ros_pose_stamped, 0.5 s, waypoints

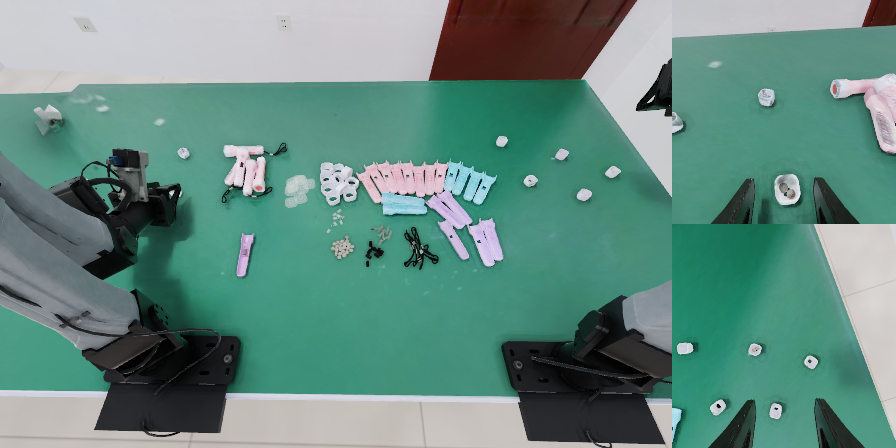R 393 -501 176, 46 -14 -88, -30 -95 -1, 43. L 321 413 38, 92 -8 -38, -9 -100 -2, 43. Camera -68 43 522, 53 3 -85, 2 -100 -2
right_pose: {position: {x: 0.3934, y: -0.5009, z: 0.1764}, orientation: {x: 0.957, y: -0.149, z: 0.247, w: 0.035}}
right_gripper: {position: 0.0433}
left_pose: {position: {x: 0.3212, y: 0.4129, z: 0.0381}, orientation: {x: 0.831, y: -0.042, z: 0.555, w: 0.019}}
left_gripper: {position: 0.0432}

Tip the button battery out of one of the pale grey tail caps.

right_pose: {position: {x: 0.3933, y: -0.5008, z: 0.1762}, orientation: {x: 0.957, y: -0.148, z: 0.247, w: 0.036}}
left_pose: {position: {x: 0.3283, y: 0.4109, z: 0.0200}, orientation: {x: 0.818, y: -0.046, z: 0.572, w: 0.036}}
left_gripper: {position: 0.0428}
